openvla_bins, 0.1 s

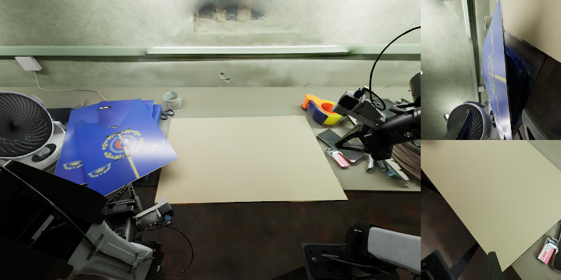R 324 12 458, -44 30 85, 63 -57 53, 0. L -221 152 519, -16 -61 77, 5 78 63, 58. Camera 578, -2 -66 -75

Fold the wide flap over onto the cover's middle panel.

done
